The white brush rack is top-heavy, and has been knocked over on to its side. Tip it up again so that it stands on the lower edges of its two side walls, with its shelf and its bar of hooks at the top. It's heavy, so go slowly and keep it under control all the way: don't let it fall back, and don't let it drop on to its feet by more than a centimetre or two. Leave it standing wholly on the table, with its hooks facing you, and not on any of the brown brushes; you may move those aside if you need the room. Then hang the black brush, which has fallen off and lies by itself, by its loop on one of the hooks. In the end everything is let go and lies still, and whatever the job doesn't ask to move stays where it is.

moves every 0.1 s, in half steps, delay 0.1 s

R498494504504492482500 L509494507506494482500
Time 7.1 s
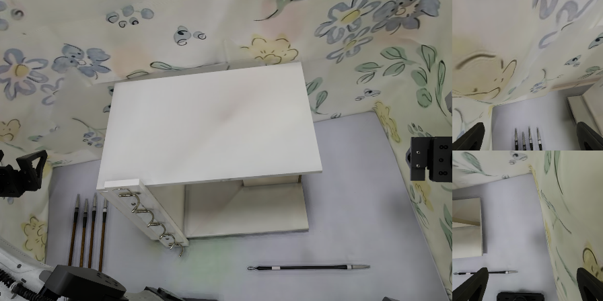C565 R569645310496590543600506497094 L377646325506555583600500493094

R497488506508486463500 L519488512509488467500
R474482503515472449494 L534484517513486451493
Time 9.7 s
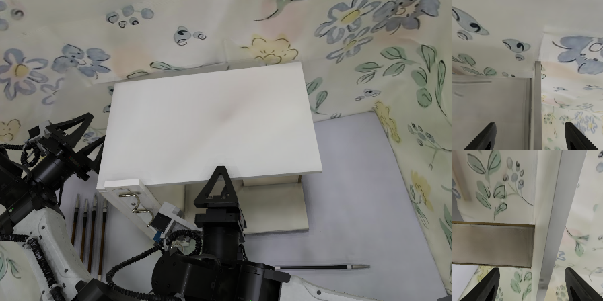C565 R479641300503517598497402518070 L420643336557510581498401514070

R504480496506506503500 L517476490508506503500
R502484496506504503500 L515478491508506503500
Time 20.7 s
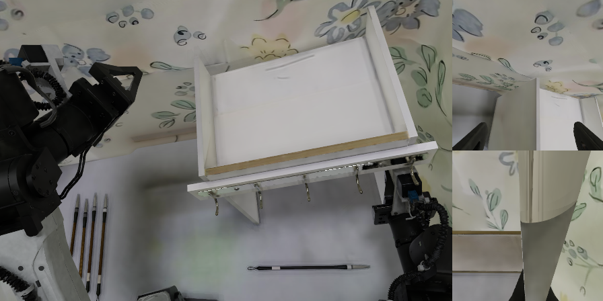C565 R556664311492517598599487511010 L446609332532549581573433512088

R514462497533486509491 L473514507499492510500
R508450501538486504491 L483512504497494508500
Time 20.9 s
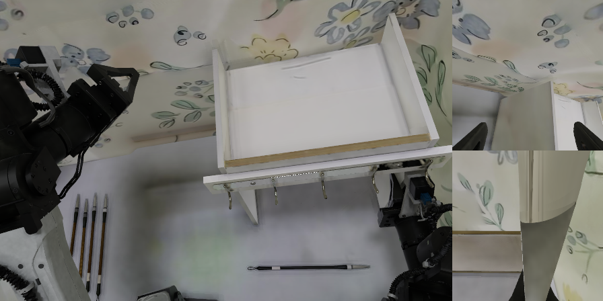C565 R559668311492519598599495509010 L444610333530550582574434513088

R506440503541486496491 L490504501500496504500
R502442504539486490491
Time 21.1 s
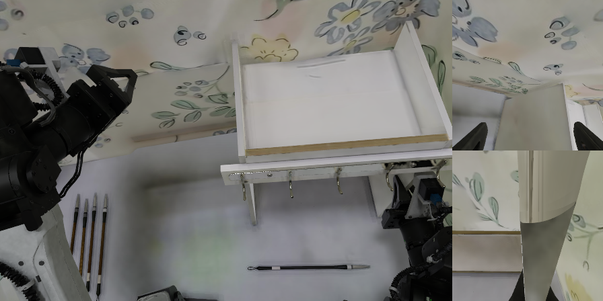C565 R563673311492520598600502508010 L443612333527551582575436515088

R500456504533490493491
R498476502522492496491
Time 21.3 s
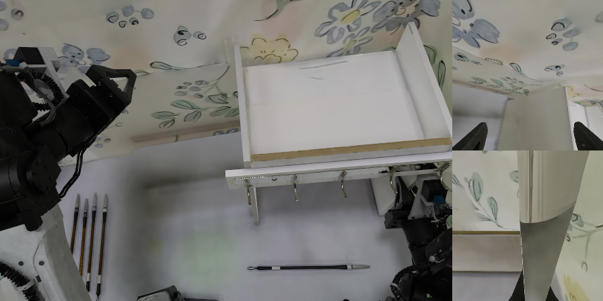C565 R564674311491518598600502509010 L442612333526551582576436515088

R498494500514496501491
R496506498508496503491
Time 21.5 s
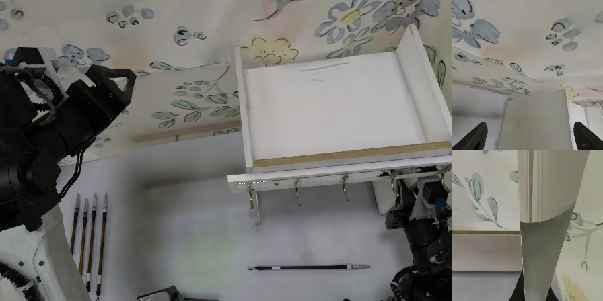C565 R564675311490516598599502510010 L442612333526551582576436515088

R492522495501498506491
R492518495
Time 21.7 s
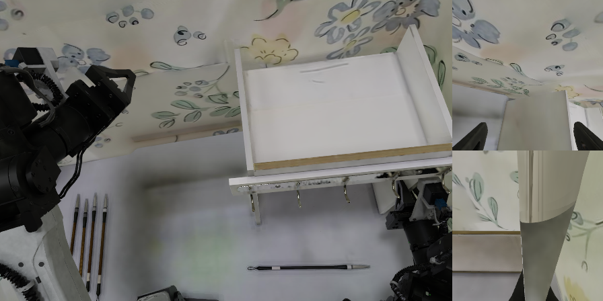C565 R565675311489515598599502511010 L442611333526551582576437515088

R492516495
R494516495
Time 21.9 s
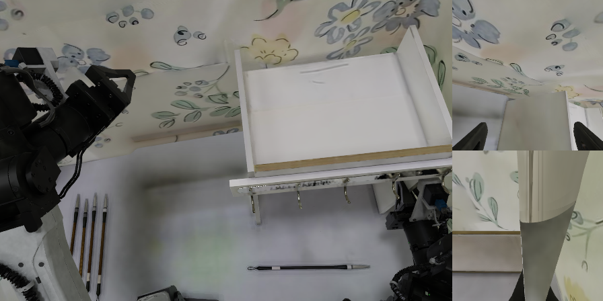C565 R565675311489515598599502511010 L442611333526551582576437515088

R495516493
R495516493
R495516493
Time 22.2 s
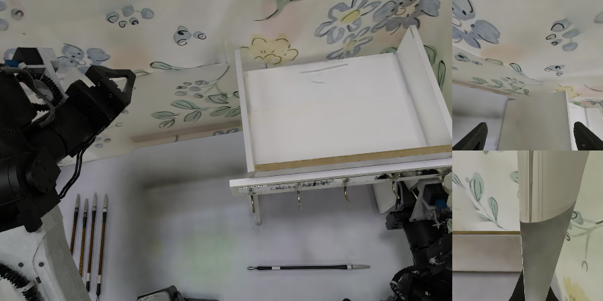C565 R565675311489515598599502511010 L442611333526551582576437515088

R494516495
R494516495
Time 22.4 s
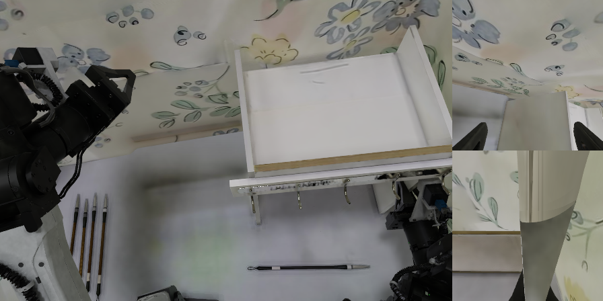C565 R565675311489515598599502511010 L442611333526551582576437515088

R494516495500500504519
R494516495500500504519
R494514495500500504514
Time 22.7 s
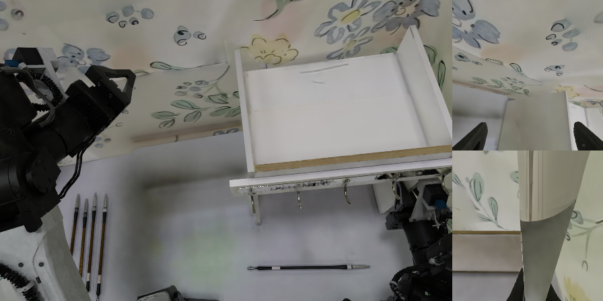C565 R565676311489515598599502511020 L442611333526551582576437515088

R496504498
R498494500
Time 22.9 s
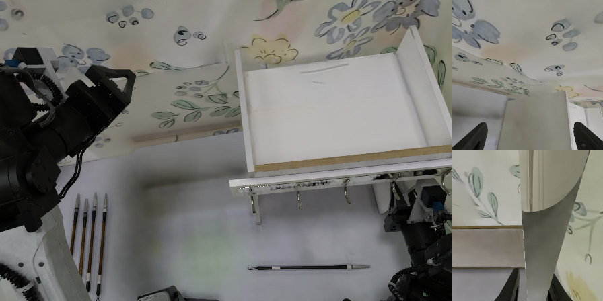C565 R564678310489516598599504511027 L442611333526551582576437515088

R500494500
R500512496494502501524
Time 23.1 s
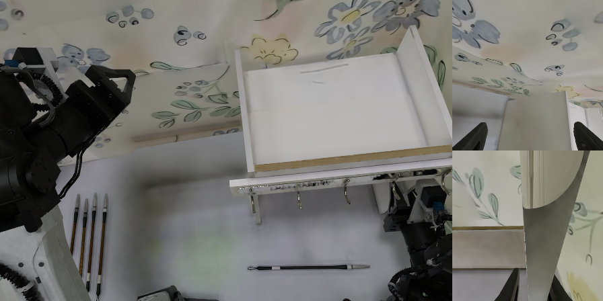C565 R564678310489516598599504511027 L442611333526551582576437515088

R503530494485502505524
R506546482476506504515
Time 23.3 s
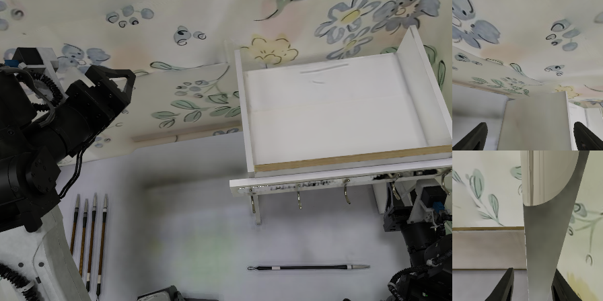C565 R564678310489516598599504511045 L442611333526551582576437515088

R509560471466512501500
R513558453462516494500
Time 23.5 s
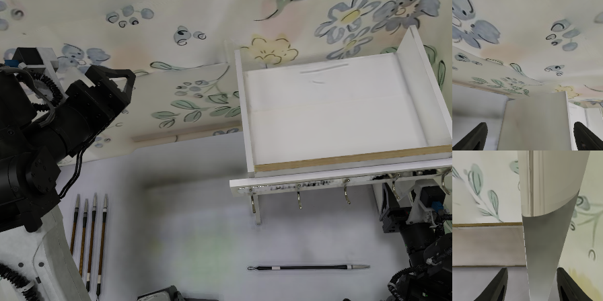C565 R564680310489519597599506510053 L442611333526551582576436515088

R516554443461518488500
R512556435456516482500
